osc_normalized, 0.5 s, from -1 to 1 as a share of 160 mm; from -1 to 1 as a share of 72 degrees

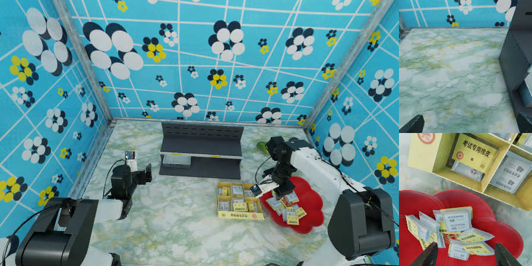R 288 -254 99, -9 -4 -99, 91 41 -10, 57. L 388 304 82, 92 2 -40, 3 -100 1, 93. Camera -51 45 797, 67 0 -74, 3 -100 3

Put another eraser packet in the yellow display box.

[-0.001, -0.005, -0.023, 0.006, 0.001, 0.007, -0.24, 0.000, 0.000, 0.000, 0.000, 0.000, 0.000, -1.00]
